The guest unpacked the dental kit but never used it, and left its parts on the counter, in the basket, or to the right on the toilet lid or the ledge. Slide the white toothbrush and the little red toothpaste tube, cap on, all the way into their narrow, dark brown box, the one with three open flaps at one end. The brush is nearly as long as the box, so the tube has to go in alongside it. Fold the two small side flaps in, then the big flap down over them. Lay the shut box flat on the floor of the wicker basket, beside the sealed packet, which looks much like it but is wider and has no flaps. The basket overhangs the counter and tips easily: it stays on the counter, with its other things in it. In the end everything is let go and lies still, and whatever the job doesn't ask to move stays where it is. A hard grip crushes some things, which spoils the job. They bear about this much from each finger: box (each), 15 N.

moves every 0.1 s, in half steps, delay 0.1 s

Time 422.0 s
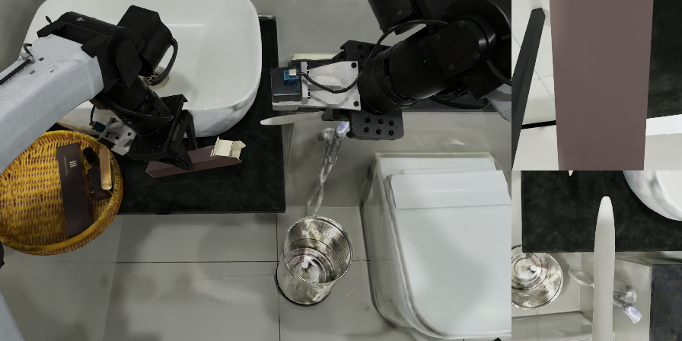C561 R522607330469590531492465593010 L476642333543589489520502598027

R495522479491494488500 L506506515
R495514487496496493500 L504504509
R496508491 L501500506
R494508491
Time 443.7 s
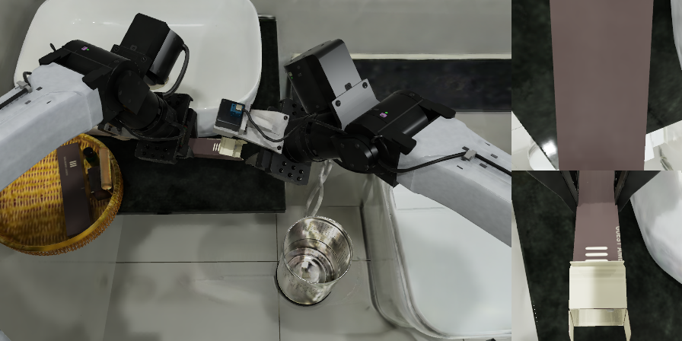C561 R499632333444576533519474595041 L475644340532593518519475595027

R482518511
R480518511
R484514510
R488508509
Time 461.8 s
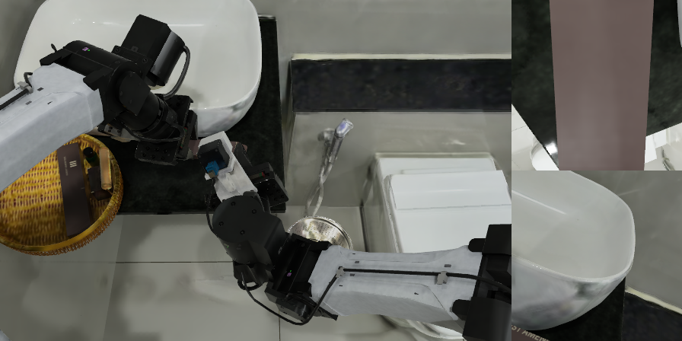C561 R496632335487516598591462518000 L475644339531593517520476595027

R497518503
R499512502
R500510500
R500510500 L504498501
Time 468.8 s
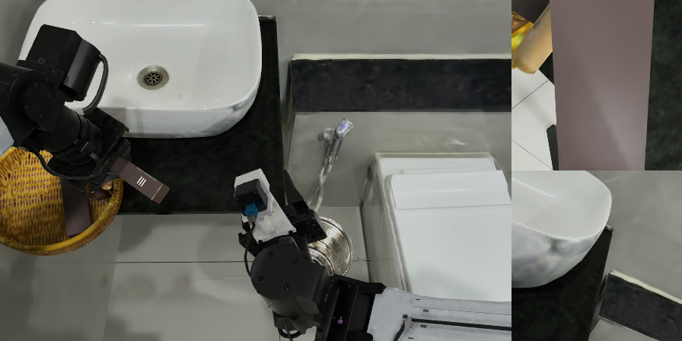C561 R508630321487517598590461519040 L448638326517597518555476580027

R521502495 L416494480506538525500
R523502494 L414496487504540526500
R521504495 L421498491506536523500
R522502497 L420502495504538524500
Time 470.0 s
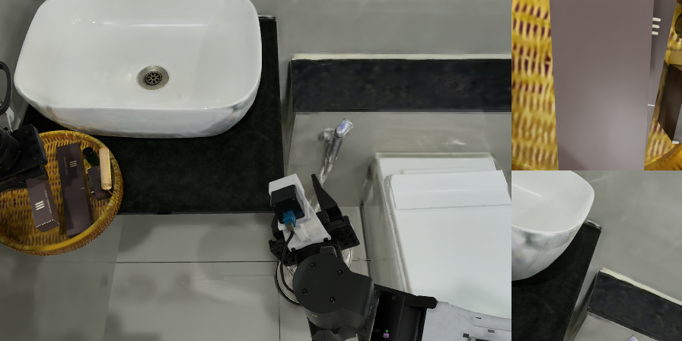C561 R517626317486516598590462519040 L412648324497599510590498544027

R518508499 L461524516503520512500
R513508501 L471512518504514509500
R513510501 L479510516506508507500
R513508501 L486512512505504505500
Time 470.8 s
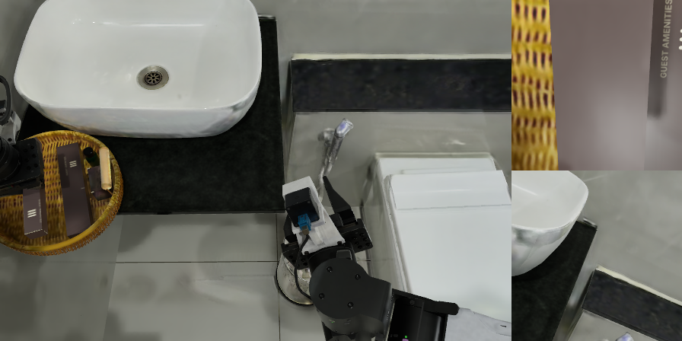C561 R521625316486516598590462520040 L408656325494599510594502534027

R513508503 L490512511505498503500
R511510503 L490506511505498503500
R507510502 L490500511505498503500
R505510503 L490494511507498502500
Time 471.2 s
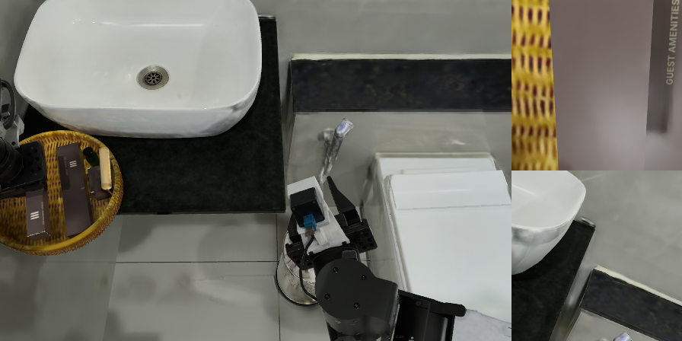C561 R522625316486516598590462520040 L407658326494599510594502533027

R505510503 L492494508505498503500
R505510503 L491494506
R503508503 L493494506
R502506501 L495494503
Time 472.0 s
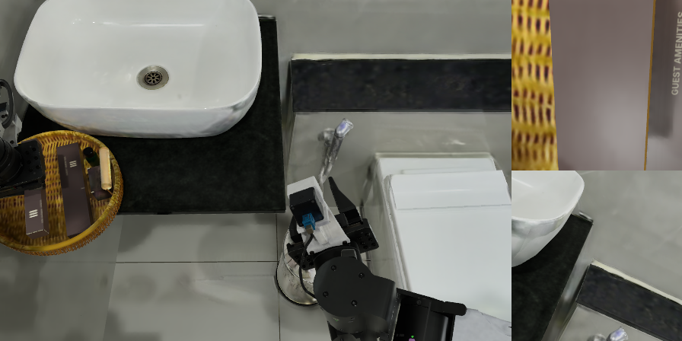C561 R523626316487518598590460519040 L406658326493599511594503534027

L500496502
L500496502
L500496502
L500496502
L500496502
L500496502
L500496502
L500496502
L499512504
L496528509
L496542509
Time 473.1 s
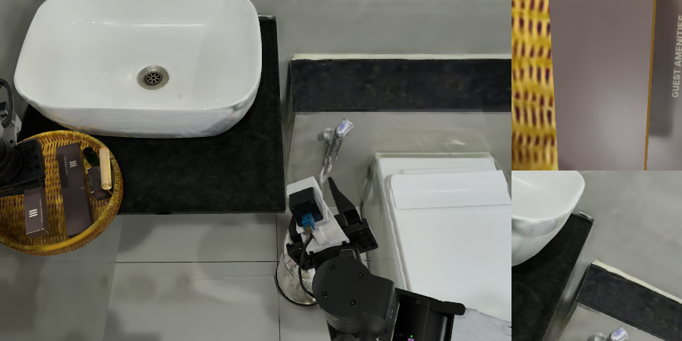C561 R523626316487518597590460519040 L406658327493599512594503534027

L495556503
L498552499
L497552497
L499548496
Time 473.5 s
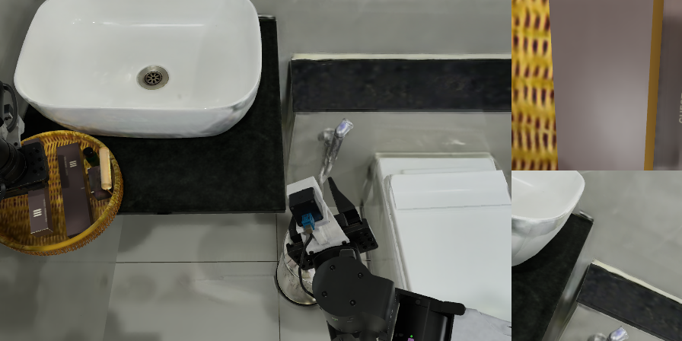C561 R523626316487518597590460519040 L405662329492599514594503535027

L500544494
L500544492494500500500
L500542492
L502542491494500500500
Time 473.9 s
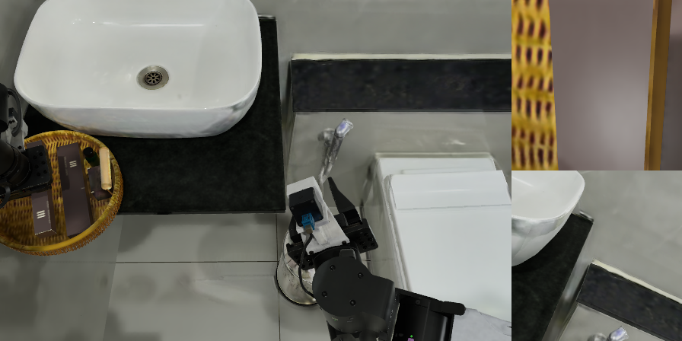C561 R523626316487518597590460519040 L405665329492599515594502535027

L501540489493500498500
L501540489493500498500
L501542489493500498500
L501540489493500498500
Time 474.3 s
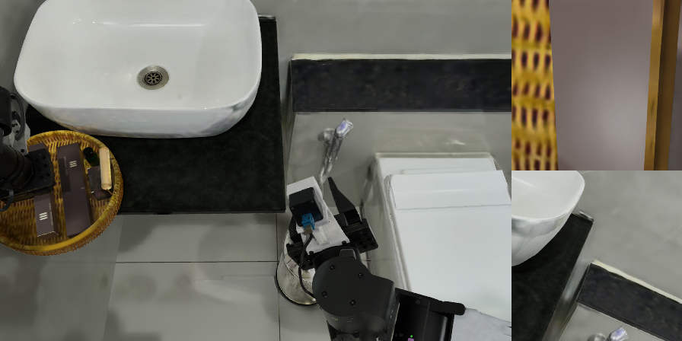C561 R523626316487518597590460519040 L405668329492598515594502535027

L501536489491500498500
L503530489491500498500
L503526489493500498500
L503524487493500498500
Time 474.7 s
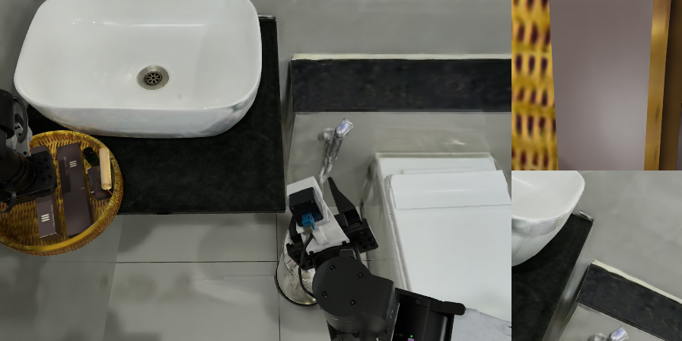C561 R523626316487518597590460519040 L405669329492599515594503535027

L503524487493500498500
L503522487493500498500
L502514491
L501506496
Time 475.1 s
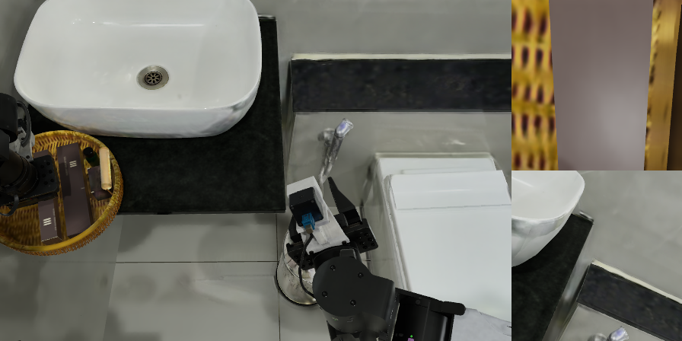C561 R523626316487518597590460519040 L405672328492599513594503535027

hold
hold
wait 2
L500500500498502500508
L500500500498502500508
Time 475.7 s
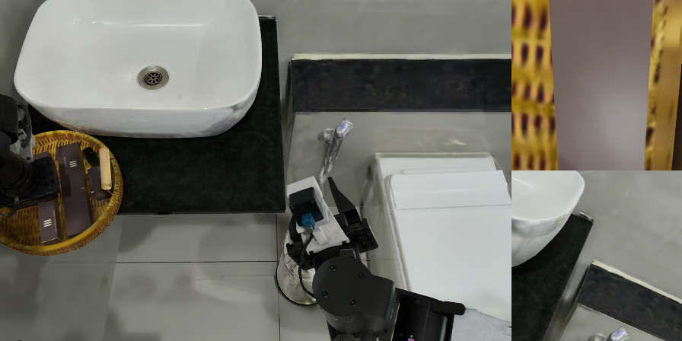C561 R523626316487518597590460519040 L405672328492599512594503535028

L500500500500500500505
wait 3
L502482500
L501464498
L501442498
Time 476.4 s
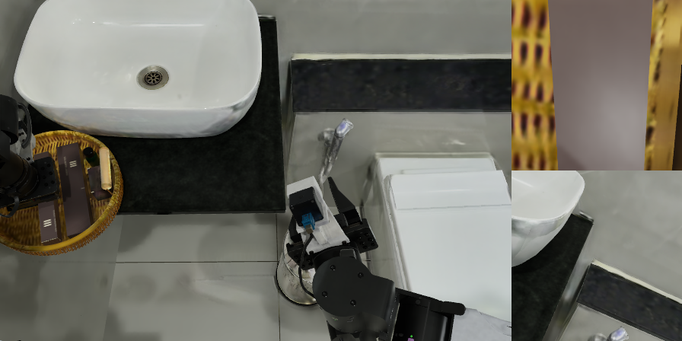C561 R523626316487518597590460519040 L405673327492599511594503535034

L502420500
L502392500
L504378491
L505368478507500502500
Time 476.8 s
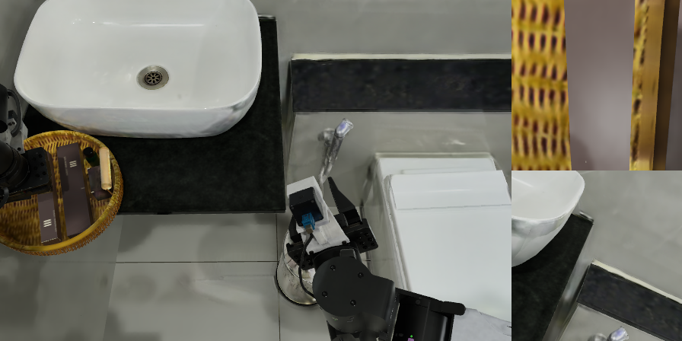C561 R523626316487518597590460519040 L405663328492599512594503535034

L506366466507500502500
L505364455509500504500
L503362456512500505500
L501362454514500507500
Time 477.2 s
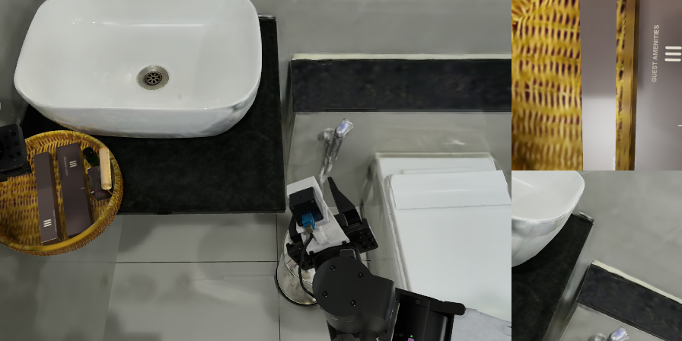C561 R523626316487518597590460519040 L406643326491598519594502535034

L498364453514500507500
L498364453514500507500
L498366453515500509500
L500408461508500506500
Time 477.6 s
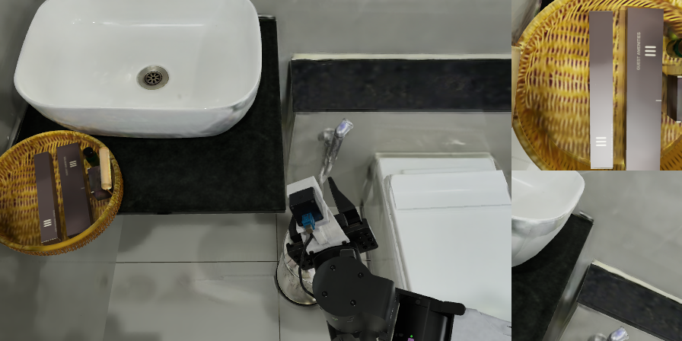C561 R523626316487518597590460519040 L405621322488595529594501535034

L500450467
L500486475
L498492484
L498490492
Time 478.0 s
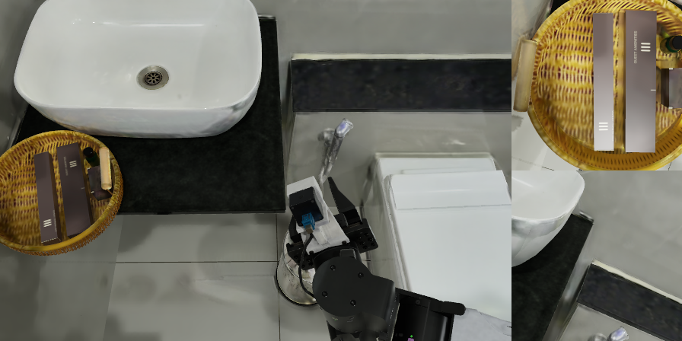C561 R523626316487518597590460519040 L406614318487594530594501535034

L497488495
L497488497
L498488499
L498488500
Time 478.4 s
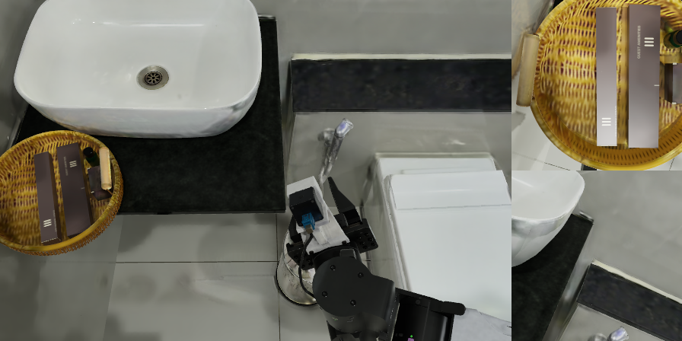C561 R523626316487518597590460519040 L406614317487595529594502535034

L500492500
L500496500
hold
hold
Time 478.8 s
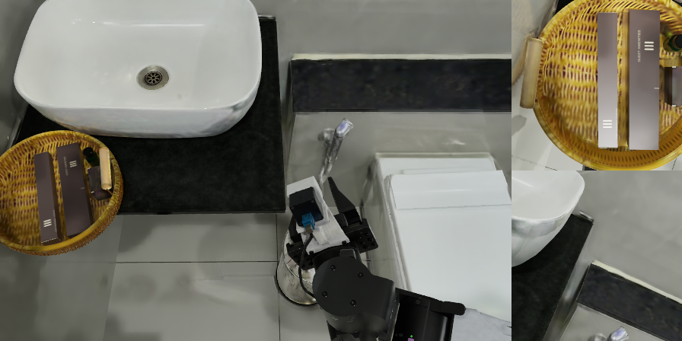C561 R523626316487518597590460519040 L405612317486594531594502535034

hold
hold
hold
hold
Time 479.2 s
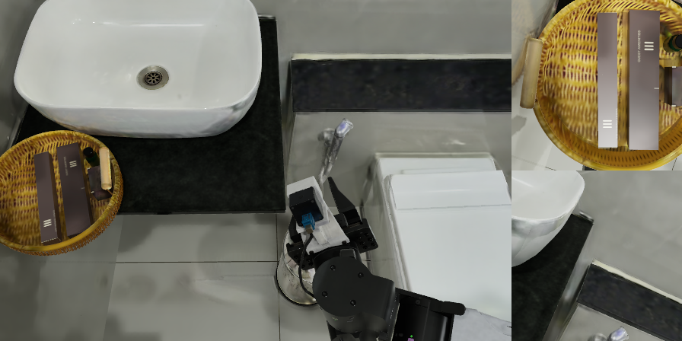C561 R523626316487518597590460519040 L405612317486594531594502535034

hold
hold
hold
hold
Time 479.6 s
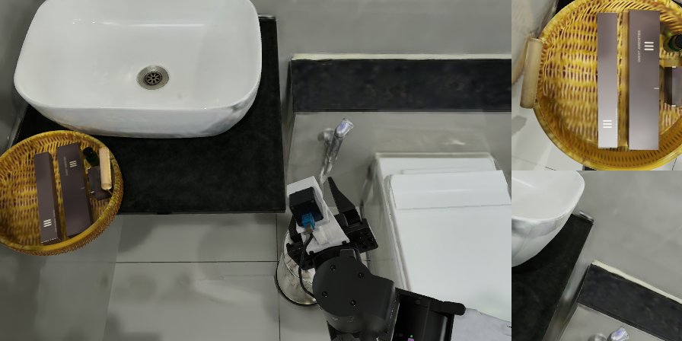C561 R523626316487518597590460519040 L405612317486594531594502535034

hold
hold
hold
hold
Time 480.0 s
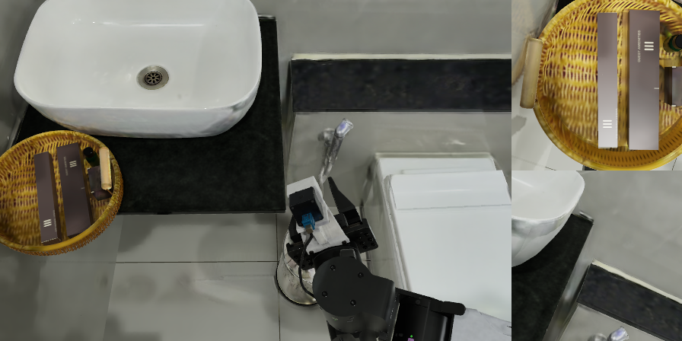C561 R523626316487518597590460519040 L405612317486594531594502535034

done
